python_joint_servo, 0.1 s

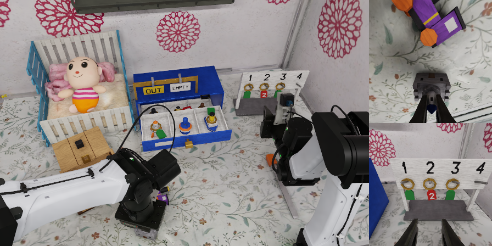R joints -9 105 25 74 -1 -1, 426 -367 114, 99 -13 -10, -13 -99 1, 33. L joints -56 100 66 -55 1 -31, 167 48 50, 2 -1 -100, -43 -90 1, 14. Camera -119 2 745, 65 -12 -76, -18 -98 0
right.servo_j([-0.153, 1.840, 0.441, 1.292, -0.025, -0.019])
right.gripper.move(0.033)
left.servo_j([-0.976, 1.745, 1.152, -0.964, 0.015, -0.543])
left.gripper.move(0.014)

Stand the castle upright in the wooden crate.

right.gripper.move(0.034)
left.servo_j([-0.975, 1.735, 1.171, -0.981, 0.026, -0.541])
left.gripper.move(0.000)
